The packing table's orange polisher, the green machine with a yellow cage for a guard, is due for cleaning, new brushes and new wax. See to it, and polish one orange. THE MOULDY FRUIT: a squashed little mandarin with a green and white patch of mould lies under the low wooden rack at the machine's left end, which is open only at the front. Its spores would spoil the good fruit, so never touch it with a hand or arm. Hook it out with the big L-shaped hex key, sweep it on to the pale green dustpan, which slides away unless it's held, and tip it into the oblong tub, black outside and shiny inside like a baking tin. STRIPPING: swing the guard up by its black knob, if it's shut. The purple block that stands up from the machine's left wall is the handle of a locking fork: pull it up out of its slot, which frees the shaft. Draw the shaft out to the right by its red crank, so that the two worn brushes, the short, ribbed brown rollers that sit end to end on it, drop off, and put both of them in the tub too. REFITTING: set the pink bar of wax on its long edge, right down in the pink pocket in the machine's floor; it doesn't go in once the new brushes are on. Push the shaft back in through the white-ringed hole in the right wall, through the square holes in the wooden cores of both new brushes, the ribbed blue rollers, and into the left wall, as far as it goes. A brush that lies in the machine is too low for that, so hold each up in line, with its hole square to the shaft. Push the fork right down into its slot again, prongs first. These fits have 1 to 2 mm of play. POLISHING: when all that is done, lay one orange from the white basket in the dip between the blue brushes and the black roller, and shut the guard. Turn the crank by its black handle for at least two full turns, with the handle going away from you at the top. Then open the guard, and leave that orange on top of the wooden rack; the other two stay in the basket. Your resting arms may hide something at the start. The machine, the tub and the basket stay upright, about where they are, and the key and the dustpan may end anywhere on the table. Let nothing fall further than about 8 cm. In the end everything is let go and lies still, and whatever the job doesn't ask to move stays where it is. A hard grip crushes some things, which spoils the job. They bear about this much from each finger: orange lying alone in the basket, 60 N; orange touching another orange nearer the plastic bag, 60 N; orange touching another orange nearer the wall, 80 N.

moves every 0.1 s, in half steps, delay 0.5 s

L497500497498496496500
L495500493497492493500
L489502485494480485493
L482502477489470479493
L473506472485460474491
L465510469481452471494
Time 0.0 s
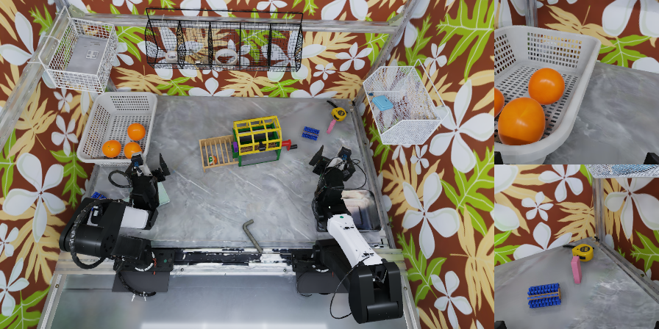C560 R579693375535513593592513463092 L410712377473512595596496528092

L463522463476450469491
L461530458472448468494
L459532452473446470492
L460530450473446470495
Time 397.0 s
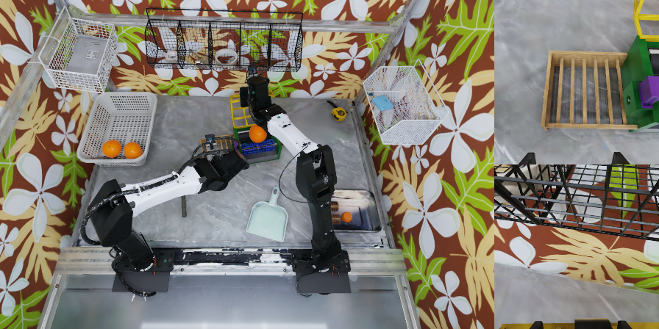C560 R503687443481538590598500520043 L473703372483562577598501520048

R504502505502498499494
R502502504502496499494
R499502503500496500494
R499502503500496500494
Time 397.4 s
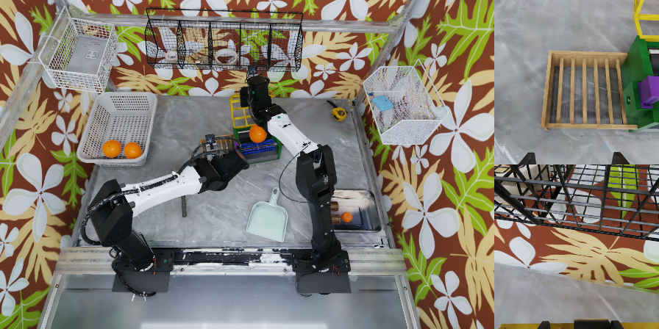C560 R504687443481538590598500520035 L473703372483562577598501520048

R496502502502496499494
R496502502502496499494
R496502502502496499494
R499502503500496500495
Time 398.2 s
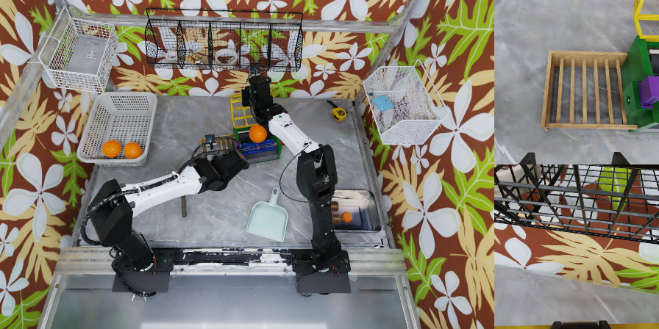C560 R505687444482539590598500519023 L473703372483562577598501520048

R496502502
R496502502
hold
R496502502
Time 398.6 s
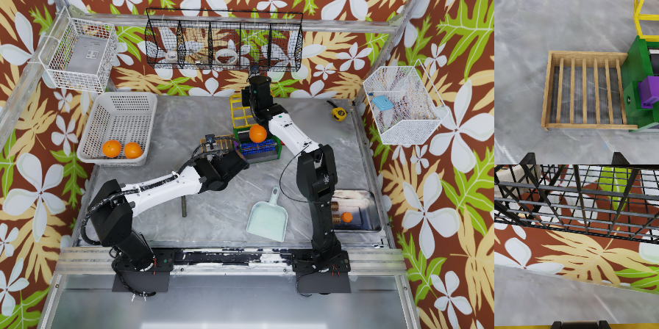C560 R505687444482539590598500519023 L473703372483562577598501520048

R496502502
R496502502
R497496488500496500500
R501490476
R505482455496498500500
R513472436493498499500
R518472417488500498500
R517472406486500497500
R520480401486502497500
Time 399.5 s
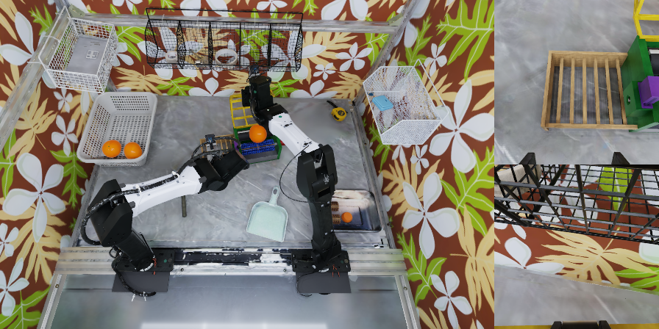C560 R505687443482538591598500520023 L473703372483562577598501520048

R518488404486502497500
R518496404486502497500
R518502404486502497500
R518510404486502497500
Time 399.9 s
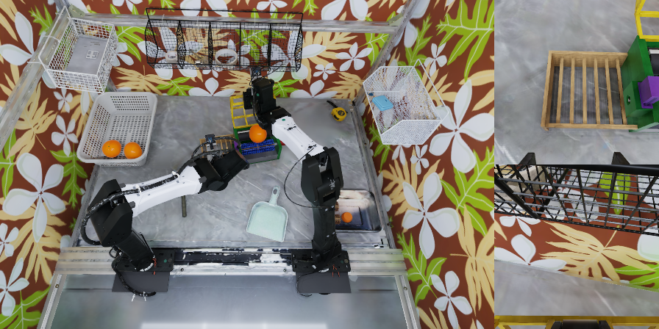C560 R507683436480539590598500522022 L473703372483562577598501520048

R518516404486502497500
R517524406486502497500
R516530409486502497500
R515536411486502497500
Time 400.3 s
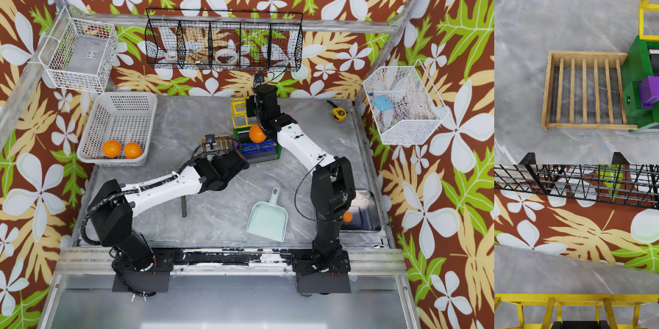C560 R510682423480542588598500522022 L473703372483562577598501520048

R514542414486502497500
R514550418486502497500
R513554423486502497500
R511560428488502498500
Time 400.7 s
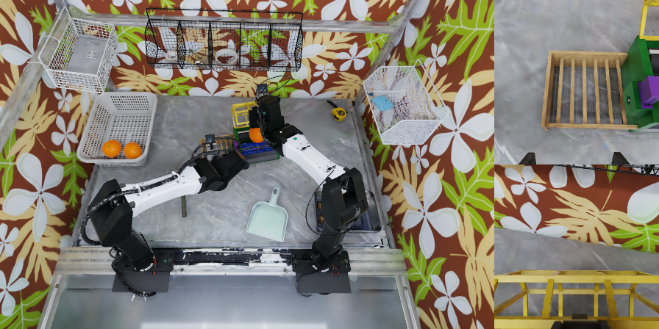C560 R512684412481545587598500522022 L473703372483562577598501520048

R509566433488502498500
R508570440488500496500
R507568449486500497500
R505564455486500497500
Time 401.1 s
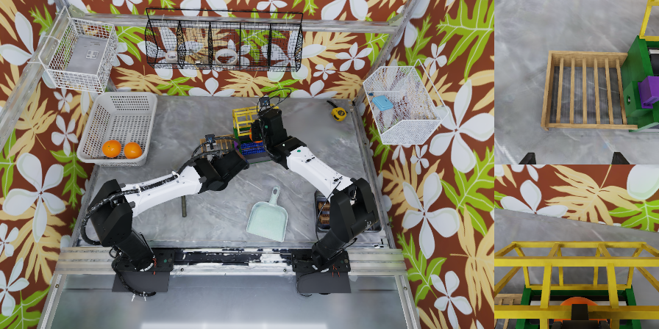C560 R514690402481549585598500522022 L473703372483562577598501520048

R505566459483500496500
R505568461483502496500
R505570461481502495500
R504572464479502496500
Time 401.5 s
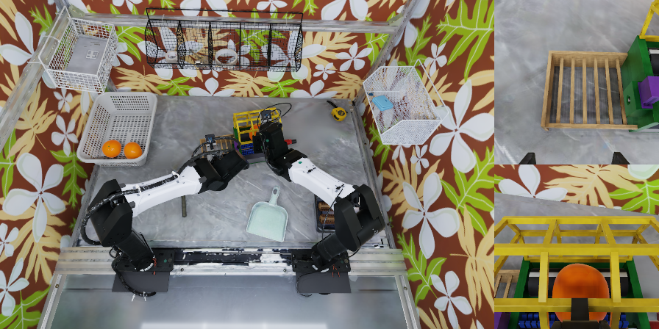C560 R515697396481549585598500521022 L473703372483562577598501520048

R504574464478500494500
R504574464478500494500
R504578464476500495500
R504580464475500493500
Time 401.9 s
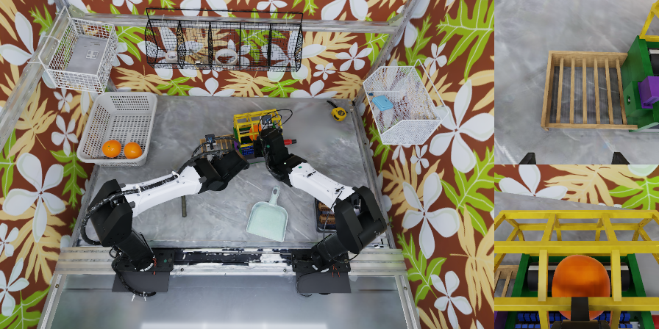C560 R516699395481548586598500521023 L473703372483562577598501520048

R504580464475500493500
R503578466475500493500
R503576466475500493500
R504574468474498494500
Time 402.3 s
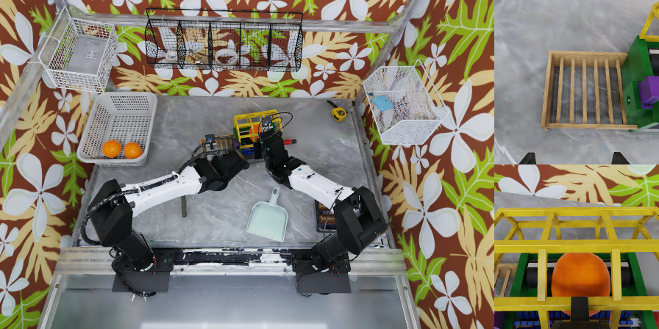C560 R516700394482547586598501521023 L473703372483562577598501520048

R504574468475498493500
R504572468475498493500
R504572468475498493500
R502572469475498493500
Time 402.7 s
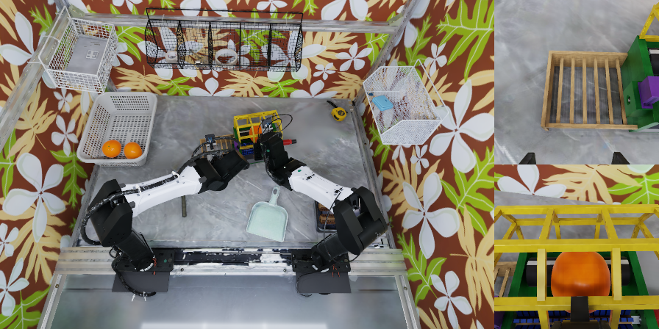C560 R516701393482547586598501520023 L473703372483562577598501520048

R502572469475498493500
R503570466475498493500
R504568464475498493500
R504566464475498493500
R505564461475498493500
R505562459475498493500
R506560456475498493500
R507560458475498493500
R505560459475498493500
R505558459475498493500
R505556459477498492500
R505556459477498492500
R505556461477498492500
R505554461477498492500
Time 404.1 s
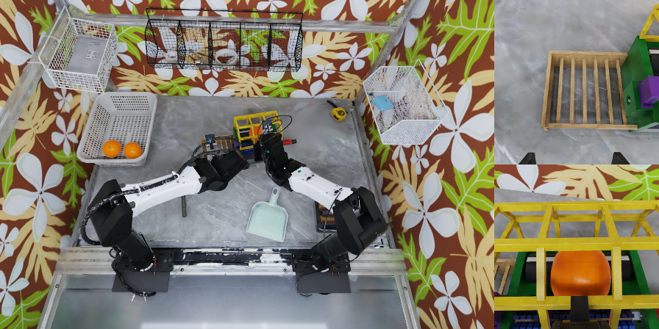C560 R516702393482548586598501520023 L473703372483562577598501520048

R505554461477498492500
R505554461477498492500
R505552461478498494500
R504552462480498493500
R505546465480498493500
R503538471482498494500
R503536471484498494500
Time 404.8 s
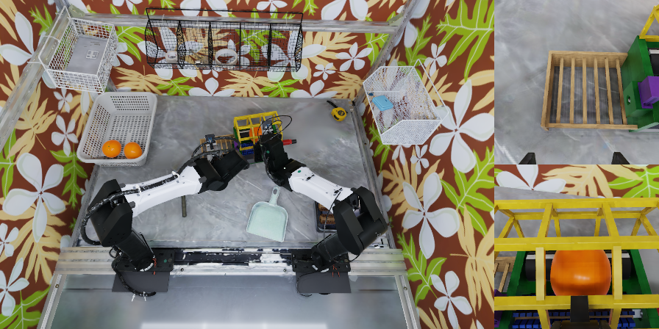C560 R516702393482549585598501520023 L473703372483562577598501520048

R504532472484498494500
R504532472484498494500
R502530473487498495500
R503528475487498495500
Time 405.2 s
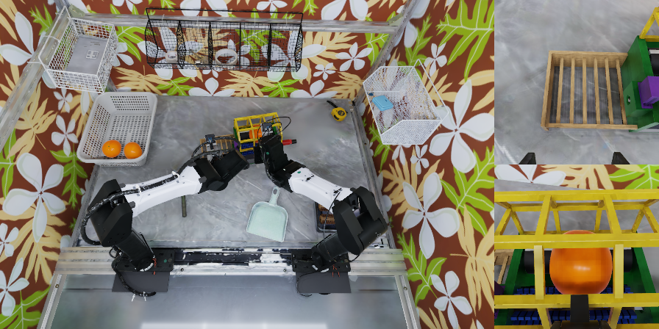C560 R516705391482551584598501520023 L473703372483562577598501520048

R503528475487500495500
R503528475487500495500
R503528475487500495500
R504536472487500495500
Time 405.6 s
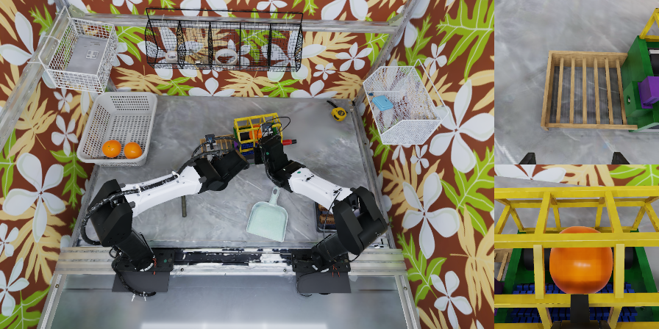C560 R516705391482552584598501520023 L473703372483562577598501520048

R503544471487500495500
R505548470487500495500
R505552470487498495500
R503548471487498495500
R504542472487500495500
R500530480484500494500
R499518487484500494500
R499512492486500493500
